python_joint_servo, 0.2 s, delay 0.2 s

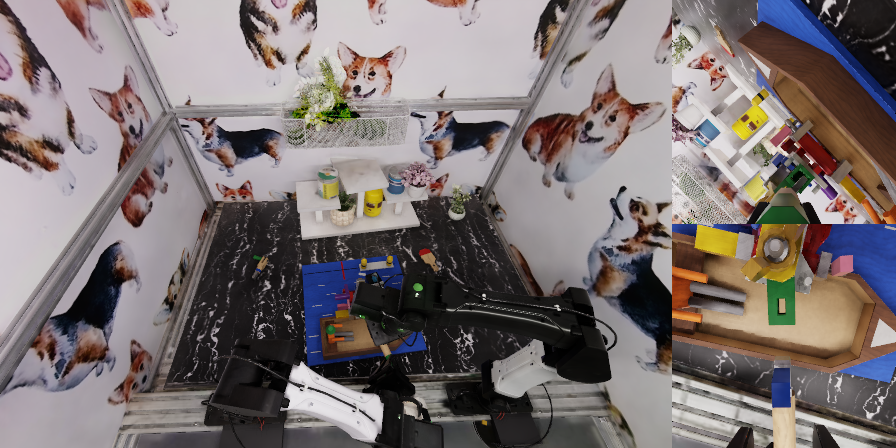R joints 71 87 78 -73 12 54, 124 -37 179, 25 9 -96, 31 -95 -1, 28. L joints -104 105 66 -46 -61 41, 63 -51 120, 84 -24 -49, -23 66 -71, 17. Camera -145 74 863, 66 -1 -75, -3 -100 -2
right.servo_j([1.244, 1.511, 1.363, -1.270, 0.215, 0.939])
right.gripper.move(0.028)
left.servo_j([-1.810, 1.827, 1.160, -0.803, -1.064, 0.713])
left.gripper.move(0.017)

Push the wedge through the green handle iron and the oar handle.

right.servo_j([1.222, 1.542, 1.362, -1.261, 0.188, 0.914])
right.gripper.move(0.029)
left.gripper.move(0.000)
